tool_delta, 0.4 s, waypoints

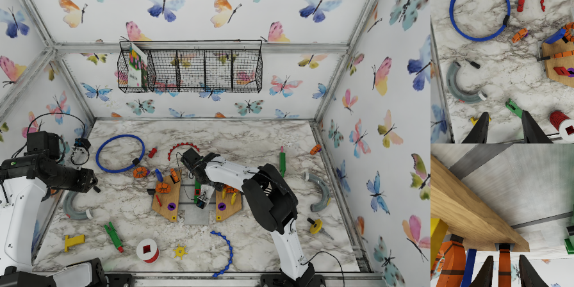R 12 827 485, 26 87 43, -87 1 50, 32. L -394 648 376, 8 90 42, 98 0 -18, 39. Camera 883, 0 78 63, 100 0 0

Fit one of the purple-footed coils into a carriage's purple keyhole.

R462489432501504519501 L541505581462512538495
